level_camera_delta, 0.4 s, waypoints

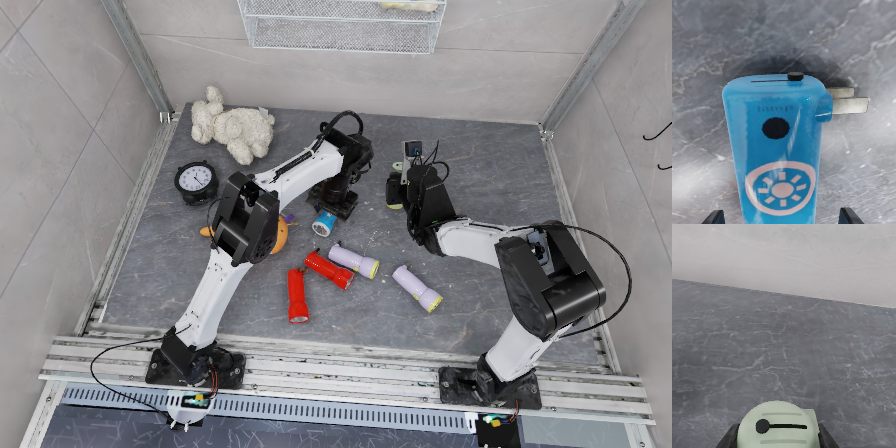R 156 710 556, -13 35 93, 99 1 14, 37. L -11 804 490, -12 99 -1, 87 10 -48, 61. Camera 840, 0 87 50, 100 -1 0

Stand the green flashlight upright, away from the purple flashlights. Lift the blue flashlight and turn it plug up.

R472492533536487506463 L500512506501499500501
